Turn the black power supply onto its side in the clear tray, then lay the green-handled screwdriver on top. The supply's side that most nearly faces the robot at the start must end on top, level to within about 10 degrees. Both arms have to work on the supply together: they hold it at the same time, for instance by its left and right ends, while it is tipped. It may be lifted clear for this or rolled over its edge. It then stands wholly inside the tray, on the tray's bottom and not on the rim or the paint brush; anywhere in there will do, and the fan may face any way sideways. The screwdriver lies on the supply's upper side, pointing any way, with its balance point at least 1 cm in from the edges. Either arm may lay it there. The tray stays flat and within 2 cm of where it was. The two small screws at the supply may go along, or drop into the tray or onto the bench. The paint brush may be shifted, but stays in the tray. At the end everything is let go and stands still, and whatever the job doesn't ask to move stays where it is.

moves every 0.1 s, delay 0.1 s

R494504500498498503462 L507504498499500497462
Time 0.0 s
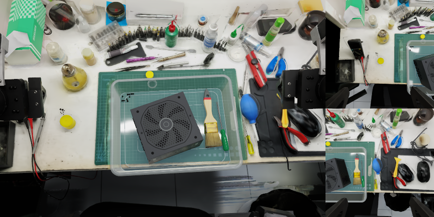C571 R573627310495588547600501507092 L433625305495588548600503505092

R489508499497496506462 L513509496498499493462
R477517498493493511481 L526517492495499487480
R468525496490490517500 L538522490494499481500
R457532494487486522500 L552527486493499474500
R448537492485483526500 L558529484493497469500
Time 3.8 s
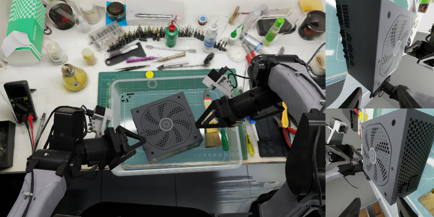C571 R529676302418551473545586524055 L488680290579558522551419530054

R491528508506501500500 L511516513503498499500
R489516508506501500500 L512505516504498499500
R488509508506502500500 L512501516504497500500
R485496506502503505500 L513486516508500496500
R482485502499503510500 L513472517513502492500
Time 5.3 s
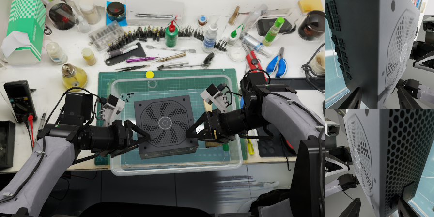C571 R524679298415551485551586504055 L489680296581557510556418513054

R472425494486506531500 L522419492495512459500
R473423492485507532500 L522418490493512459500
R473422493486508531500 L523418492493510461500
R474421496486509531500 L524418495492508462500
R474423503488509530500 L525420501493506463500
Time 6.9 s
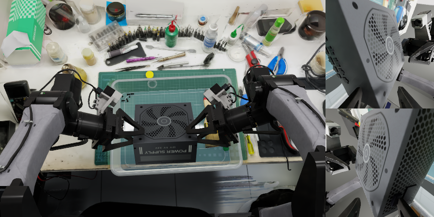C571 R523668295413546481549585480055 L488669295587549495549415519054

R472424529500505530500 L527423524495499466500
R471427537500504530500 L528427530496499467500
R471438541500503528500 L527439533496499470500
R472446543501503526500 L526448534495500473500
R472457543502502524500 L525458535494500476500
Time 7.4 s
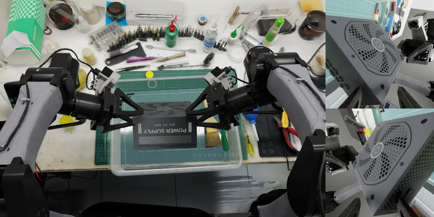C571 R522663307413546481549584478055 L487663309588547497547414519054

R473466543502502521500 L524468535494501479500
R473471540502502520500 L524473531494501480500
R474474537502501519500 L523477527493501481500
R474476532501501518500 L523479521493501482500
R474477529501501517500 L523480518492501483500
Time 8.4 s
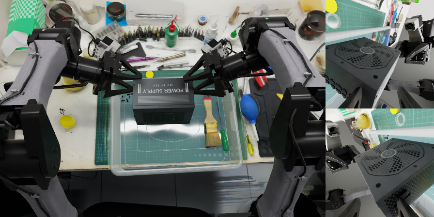C571 R521665327412544481548584475055 L486666329589545497545413520054

R488497513507500507500 L511500501495500493500
R488497513507500507500 L511499501495500493500
R488497513507500507500 L511499501495500493500
R488497513507500507500 L511499501495500493500
R488497513507500507500 L511499501495500493500
R488497513507500507500 L511499501495500493500
R488497513507500507500 L511499501495500493500
R496499505509500504500 L504500500497500497500
R503500497511500501500 L497500500498499500500
R510498498511500501500 L490498500
R517494501511499500500 L483497499
R521489508514499495500 L477495498500499505538
R523489508514499490500 L471493497501497509538
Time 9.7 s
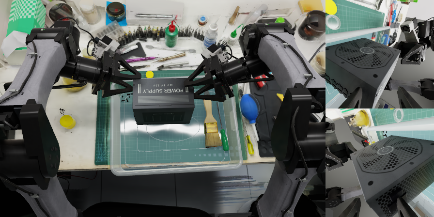C571 R523667324412543481546585477055 L483665330589545498545412517071

R529489506516498480460 L460488491504497518520
R535487505518497472460 L452479486508496525500
R543490503521496463479 L442464478514496534500
R552500500520497455500 L435456473517495539500
R551514497520498451500 L433452467517494544500
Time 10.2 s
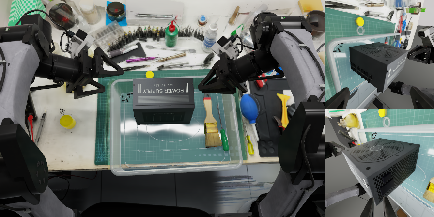C571 R532664323428568485569572494015 L467656327572568513567427507091

R548525497522498449500 L431453463517493546500
R540536500523499448500 L433454461516493546500
R532539509525498448500 L434455459515492546500
R528535521526500452500 L439458462513492543500
R526528530528501456500 L443461464512492540500
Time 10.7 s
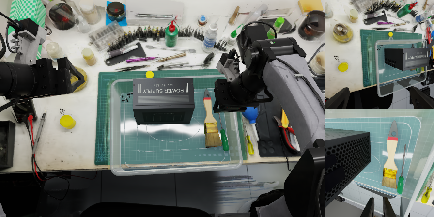C571 R541677312477597493596524513014 L446635314527587540596470499091

R525518535527503465500 L453469470509492533500
R522509535526504471500 L460475475506493527500
R518497535523505481500 L471484484503494519500
R514491532520505488500 L478491490500495512500
R511488529518505493500 L484495492499495508500
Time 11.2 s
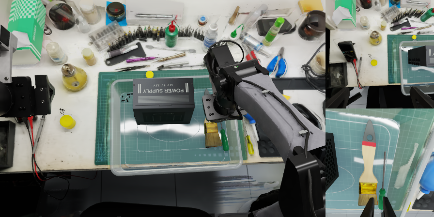C571 R544686314507600505598493518014 L437626307502587548600497501091

R509488525516505495500 L487495493500496506500
R508488523514504496500 L489495494500496505500
R507487523514504496500 L489495494500496505500
R505489520512503497500 L492494494500496504500
R504492516509503498500 L495495495500498503500
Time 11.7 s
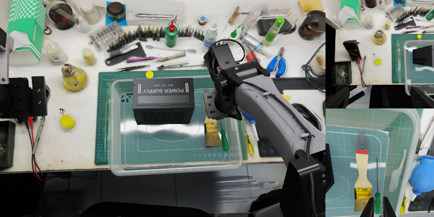C571 R546684317510599514598488515014 L434626306497588548600501503091

R502496511505502499500 L497496497
R501499506 L499499498
R500499503
hold
hold
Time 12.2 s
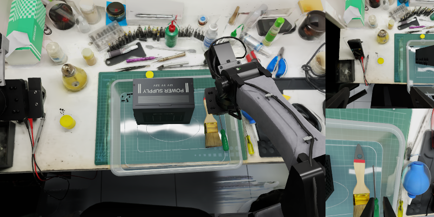C571 R546683320511598518598486512014 L434625305495588548600503505091

hold
R497514498500498501500
R495529496
R496541495
R496545495498497500500
R495539499
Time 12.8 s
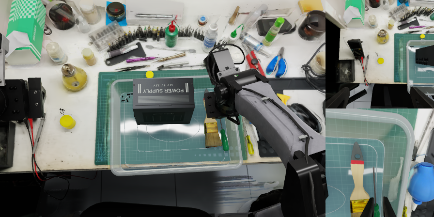C571 R546691319511597519598486512014 L434625305495588548600503505091

R495533500
R495527499
R496524498
R496523496498497500500
R497523494497497500500
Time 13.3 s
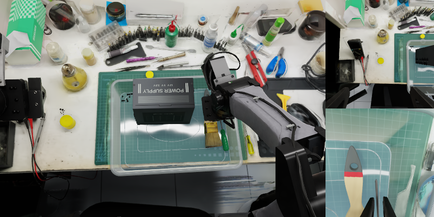C571 R545698320510597521598487512014 L434625305495588548600503505091

R498520493497497499485
R499518492496498499485
R499513492495498499500
R499509494495498499500
R499502494495498499500
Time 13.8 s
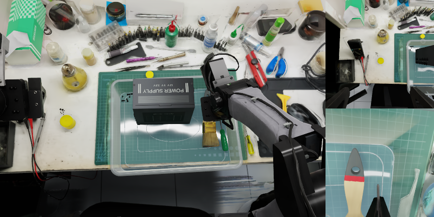C571 R545699321510597523598487512004 L434625305495588548600503504091

R499494494495498499496
R499489495496498499496
R499486494496498499496
R500490491495498499496
R500493491496498499496
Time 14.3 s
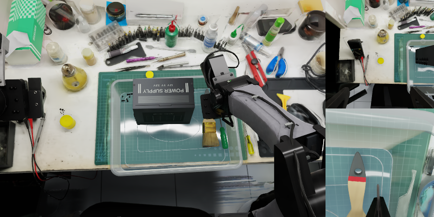C571 R545696322510597522598487512004 L434625305495588548600503504091

R500494492496498499496
R499495493497498499496
R499495493497498500496
R499495494497498500496
R499495495498498500496
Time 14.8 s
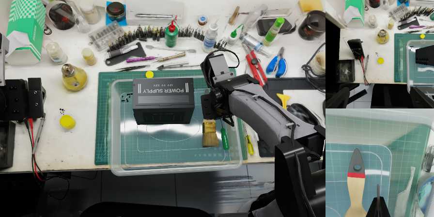C571 R545696321511597520598487512004 L434625305495588548600503504091

R498497497
R498499497
R498500498
hold
hold
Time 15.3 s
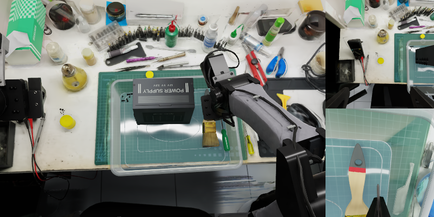C571 R545695320511598519598486513004 L434625305495588548600503504091

hold
hold
R499492501
R499483501
R499467500
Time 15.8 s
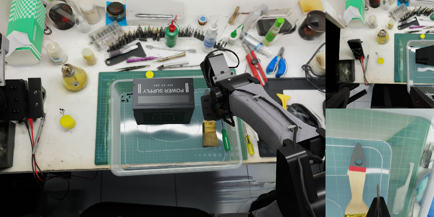C571 R545693320511597520598486514004 L434625305495588548600503504091

R500456499
R500444496
R500438492497500499496
R493434490495491499496
R486432488494482498496
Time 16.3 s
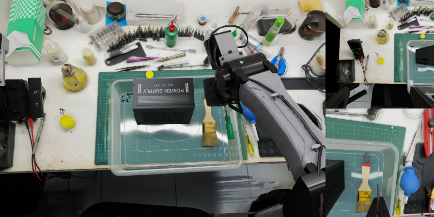C571 R543668324508596526598487515004 L434625305495588548600503504091

R463447490493467497496
R444465492492456496496
R428494496490448494496
R423515501489445493496
R426526505491449494496
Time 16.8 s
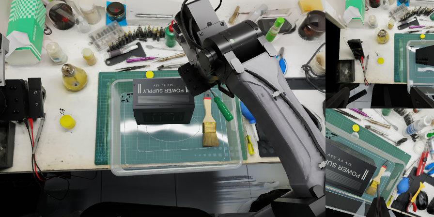C571 R519648324496596528576485563004 L434625305495588548600503504091

R429525508493452496496
R437524508495462497496
R443525508496470498496
R459528505496482498496
R471530504496490498496
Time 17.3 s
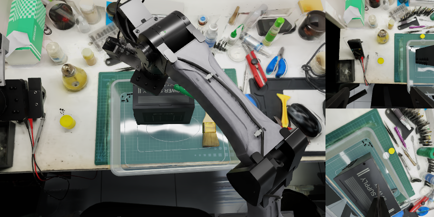C571 R494652326486597522537484592004 L434625305495588548600503504091

R485530503496496498496
R491529505497499499496
R494528505497500499496
R494530505497500499496
R493526506
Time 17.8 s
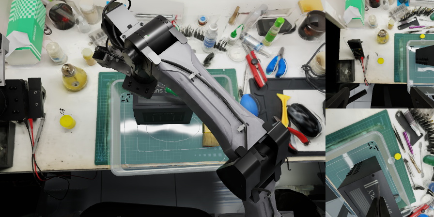C571 R492657325488597519533486593004 L434625305495588548600503504091

R493523506
R493520506
R493520506
R493519506
R494519506
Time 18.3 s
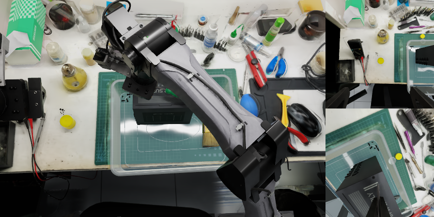C571 R491658325488597519533486593004 L434625305495588548600503504091

R494517505
R496515503
R497509502
R499503501
hold
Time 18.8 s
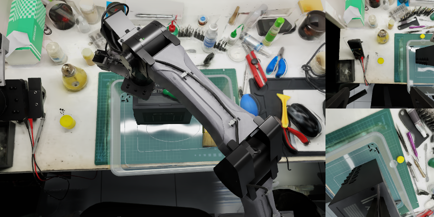C571 R490662326488598518533487593004 L434625305495588548600503504091

hold
R500499500500500500525
R500498500500500500525
R501489499499501500540
R504480496498501500540
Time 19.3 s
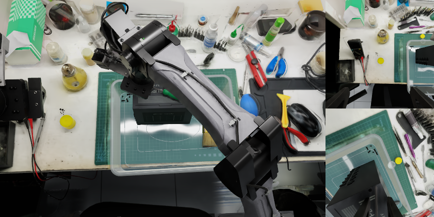C571 R489661328487597520533485593038 L434625305495588548600503504091

R514466494499508502540
R527456489500515503534
R542455484500523504520
R552449482503529507507
R555452483504527507500
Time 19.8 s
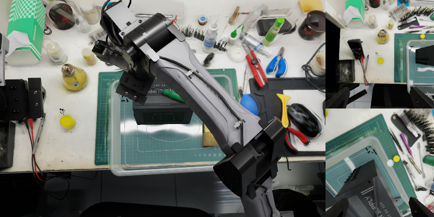C571 R494653326486597522546487588090 L434625305495588548600503504091

R549462485504523505500
R532477490502515502500
R521489493501510500500
R515492495500507499500
R514491496501506499500
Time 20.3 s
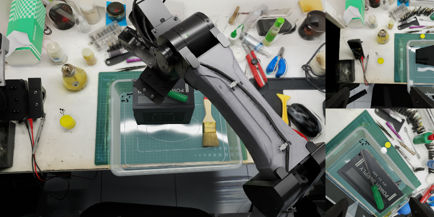C571 R503647323485596525559489580090 L434625305495588548600503504091

R513488497502505500500
R513488497502505500500
R513488496502504500500
R511489496502503499500
R507495497
